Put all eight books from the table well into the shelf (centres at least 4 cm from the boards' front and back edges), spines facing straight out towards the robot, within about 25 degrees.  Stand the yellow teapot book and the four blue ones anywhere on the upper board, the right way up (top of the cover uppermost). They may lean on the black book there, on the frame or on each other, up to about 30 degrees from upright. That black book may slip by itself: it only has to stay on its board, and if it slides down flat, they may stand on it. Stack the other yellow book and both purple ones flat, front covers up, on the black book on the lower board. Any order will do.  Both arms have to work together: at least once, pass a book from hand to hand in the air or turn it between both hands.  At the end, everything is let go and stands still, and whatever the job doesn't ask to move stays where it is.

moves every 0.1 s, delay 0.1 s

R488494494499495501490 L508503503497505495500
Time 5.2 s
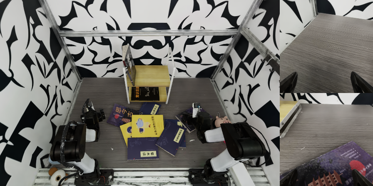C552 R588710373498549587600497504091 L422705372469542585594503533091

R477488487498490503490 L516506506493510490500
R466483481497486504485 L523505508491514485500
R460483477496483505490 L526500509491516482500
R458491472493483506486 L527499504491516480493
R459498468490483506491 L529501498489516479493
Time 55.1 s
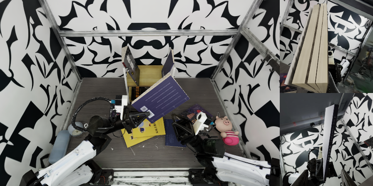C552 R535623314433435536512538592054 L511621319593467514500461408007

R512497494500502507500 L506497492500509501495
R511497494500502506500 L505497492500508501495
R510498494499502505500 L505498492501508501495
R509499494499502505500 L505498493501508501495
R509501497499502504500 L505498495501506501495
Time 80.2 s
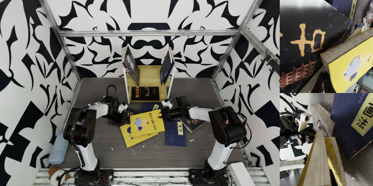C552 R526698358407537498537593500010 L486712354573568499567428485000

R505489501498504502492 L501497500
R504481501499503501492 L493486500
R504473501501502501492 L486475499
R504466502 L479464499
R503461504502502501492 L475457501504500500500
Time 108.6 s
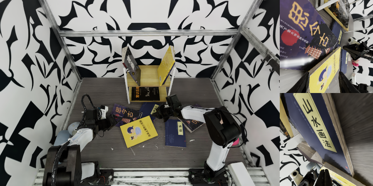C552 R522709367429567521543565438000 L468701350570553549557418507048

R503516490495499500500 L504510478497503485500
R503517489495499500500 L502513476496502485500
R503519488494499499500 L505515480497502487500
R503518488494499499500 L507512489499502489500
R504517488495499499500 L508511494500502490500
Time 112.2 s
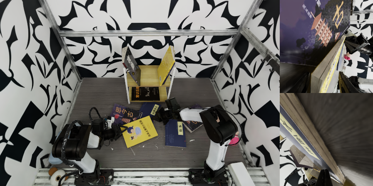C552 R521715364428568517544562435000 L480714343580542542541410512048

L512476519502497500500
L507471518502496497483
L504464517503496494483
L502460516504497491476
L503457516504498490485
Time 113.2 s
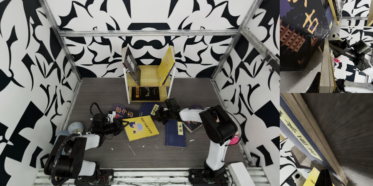C552 R522715365429568519543563436000 L484701348582537545532407518010

R513478503 L498473504500498498492
R520467508 L498466505
R523455514 L499461507503500498492
R517460515505500501500 L501464508505501497492
R509473508504499500500 L502467509507501496492
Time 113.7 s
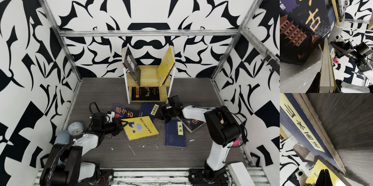C552 R527707367429568517543562434000 L482698346579542544533410527009

R505487502 L502470509509502496492
R503491501 L502469510510502496492
R502490504 L503469510511502496492
R502489505503500501500 L502469510511502496492
R501488506503500501500 L502471510510502496492
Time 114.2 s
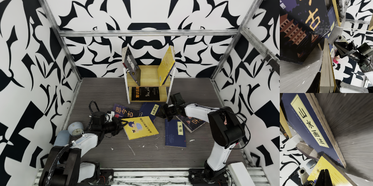C552 R528707366429569516544561434000 L482696347579542545533409527009

R500489505503500501500 L503476508508502496492
R500492504 L504485504506503497492
R501496502 L503492500504502498492
L502496499
hold
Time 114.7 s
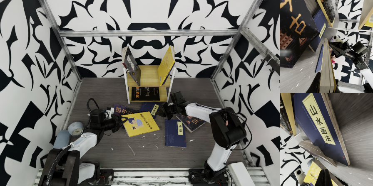C552 R527704367429568517544563436000 L483690349581536546530407520009

hold
L500502499
L500503499
L500503499
L500504499
L500504499
L500504499
L500504498
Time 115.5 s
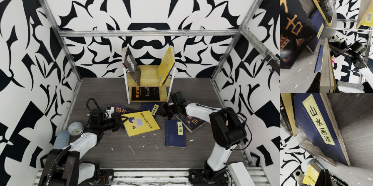C552 R528704367429568517544563436000 L483689349581535547530406518009

L499504499
L499503500
hold
hold
R499486501503505501514
R499471503506510502513
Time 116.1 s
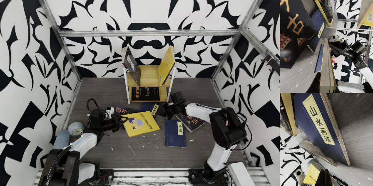C552 R528704367429568517544563436002 L483690349581535547530406519009

R499461505508513502510
R495456504511515502513
R491460500511517501513
R491468497509517500507
R492468497509519500514 L499496511499496497492
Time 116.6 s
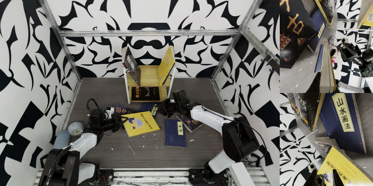C552 R525685366429561536532573439025 L483690349581535546530406519009

R493467498510520501514 L498490522499492493492
R494470498510519501507 L498487528499491492492
R495467499511521502516 L490482531502486494492
R497465502513523502516 L483476533504483496492
R499472504511520502508 L483475529506484498492
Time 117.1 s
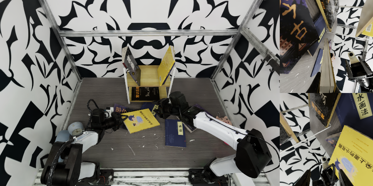C552 R520671361436554555521581445054 L481691355578534553522406528009

R503483507508516501500 L481475531504483498492
R507493511505512500500 L481475532502481498492
R505498509503508500500 L487473535498482494492
R502498506502506500500 L493473537495484491492
R501498505502504501500 L504477534491488487492
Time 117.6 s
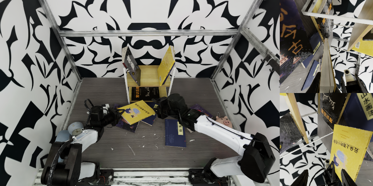C552 R520667362442551563515583447054 L477686365567533566512407533009

R500498505502504501500 L510483529489492486492
R500498504502503501500 L513487522490495487492
R499499502 L512487518492496489492
L511487515494497490492
R500503500 L510486514496498492492
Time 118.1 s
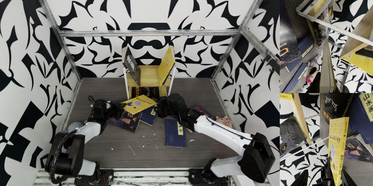C552 R521666363444549567512585448054 L481684372568533566497412548009

R500504500 L509487513498498493492
R500504500 L509486512499499494492
R500504500 L509486512499499494492
R500504500 L509485513500499494492
R500504500 L507484512501499495492
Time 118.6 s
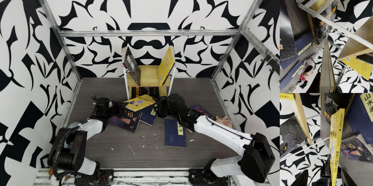C552 R521666363444548567512585449054 L483685374569534564491416554009

R500503500 L505484510503499497492
R500502500 L503484508504500498492
L503484508505500498492
L502485508505500499492
L502485508505500499492
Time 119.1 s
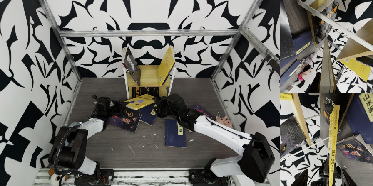C552 R521666363444549567512585448054 L484684375570533563489418556009

L502486506504500499492
L502491504503500499492
L501496501
hold
hold
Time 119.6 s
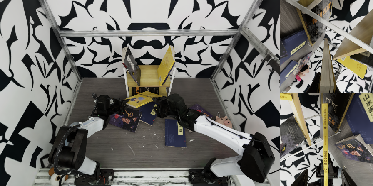C552 R521667363444549567512585448054 L485681377570530565488416552009

hold
R493507509500498500500
R488511517500497501500
R486511520500496502500
R486501520502497503500
R484488518505498505500
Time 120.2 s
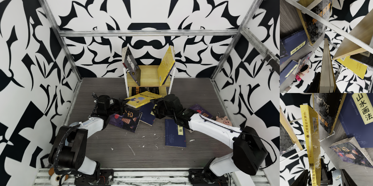C552 R518676366444555562516581443054 L485681377570530565488416552009

R483483517506498505500
R484485516506498505500 L503500497
R486485515506499504500 L505499495500504500492
R487486512506498504500 L508499494500505499492
R487486512505499504500 L509499493500506499492
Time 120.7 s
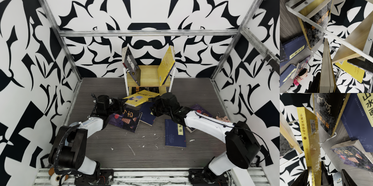C552 R516677370443553563515582444054 L482682379565531569486416552009

R487487513505499504500 L511498492500507499492
R486488514505499504500 L511498492501507499492
R489488512505499503500 L502499498
R492485508505499503500 L489501508501494502492
R493483507505499503500 L486502510500492502492
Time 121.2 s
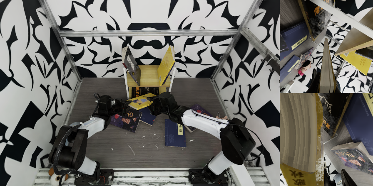C552 R513679373443553563515582445054 L489681374575529559490416554009

R494483506504499503460 L487501509500493502492
R494484506504499503460 L489501509500493502492
R495485506504500503465 L492501506500495501492
R497490504503500502486 L495501504500496501492
R498494502502500501492 L497501502
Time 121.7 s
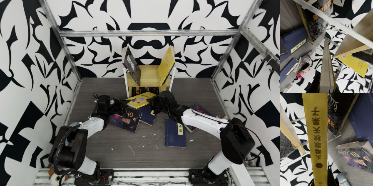C552 R512676374441550564513584447009 L486681376572530563488416553009

R499495501501500500492 L498502501
R499495501501500500492 L498502501
R499496501 L498502501
R499496500 L499502501
R499497500 L499503501
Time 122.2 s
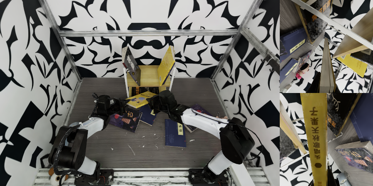C552 R512675374441549564513584447009 L486680376572529563488416552009

R499498500 L499503501
L499504500
L499504500
L499504500
L499504500
L499504500
L499504500
L499504500
L498504500
L498504500
L499504500
L499504500
L499503500500499501526
L499503500500499501526
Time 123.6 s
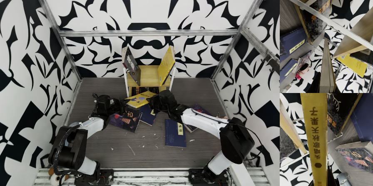C552 R512675374442549564513584447009 L486680376570530565489415552014

L500502499499501499520
R501497501 L506500494497504496500
R502496502 L507500493497505495500
R502497502 L507499493497505495500
R501496502 L502498490497505495500
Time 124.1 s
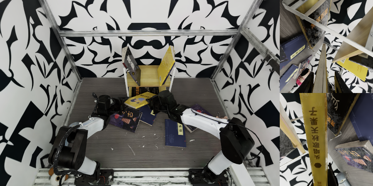C552 R512675374441550564514584447009 L484681377567531567489414550034

R501497502 L497497487498504496500
R501497502 L485493479498502498500
R501497502 L476488472
R501497501 L471483468
R500497501 L481490475
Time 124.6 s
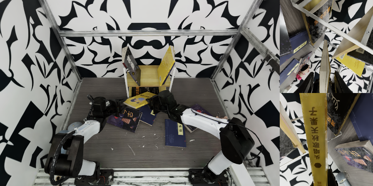C552 R511675374441550564514584447009 L477677371568529567486415551034

R508503493502502499492 L490501480501507507500
R515509486503505497492 L496510483502511514500
R522515479504507495492 L493511484504513520500
R525517476504508493492 L491503486507514522500
R519515477506508493492 L491497487509515523500
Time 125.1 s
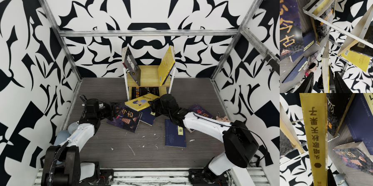C552 R516679369445550567514585449009 L472679365569539562503414550034

R516514479507509493492 L491499485509516524500
R511513482508510493492 L491503483508516525500
R509513484508511492492 L491504483508516525500
R506511489508512493492 L490504483508516525500
R505510492508513493492 L487503485509515526500
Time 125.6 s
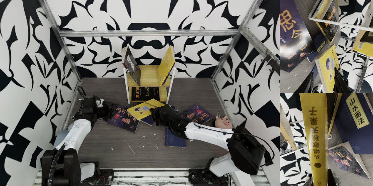C552 R517683360452549573518587454009 L469680362567551554532414540034

R503510497508514494492 L485503485509514526500
R502514500507514494492 L485503486509513526500
R502519505506515493492 L485503486509513527500
R501518508506516494492 L484502487509513527500
R501513511507517495492 L484502487509513527500
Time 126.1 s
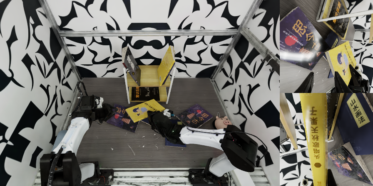C552 R514686358464543583517590460009 L464682356558565549564426522034

R499506513508517497492 L484501488509514527500
R501502514509517499492 L484501488508514527500
R503503514508517499492 L484501488508514527500
R505507513508517499492 L484500488509513527500
R506509513507517498492 L485500488509514527500
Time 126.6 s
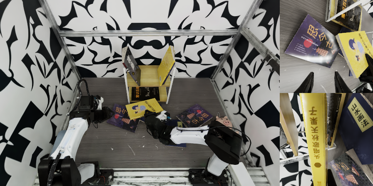C552 R511688363477535591510594466009 L458684352544576548585448505034

R507510511507516498492 L485501488509514527500
R507510511507516498492 L485503488508514527500
R508509509506516499492 L485505488506512526500
R509510507505514498492 L486507488505511523500
R509510505504513498492 L487508488503509520500
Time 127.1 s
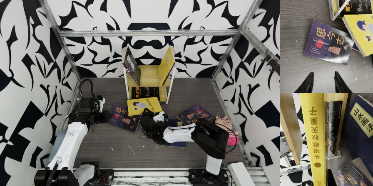C552 R511690367490528596503596472009 L454683349529581552596475486034

R510511503504512497492 L488507489503509519500
R509513503504512497492 L489506490503508518500
R509514502503511496492 L490505490503508517500
R509513501502510496492 L491505492502507514500
R508511499501508495492 L493504494501505510500
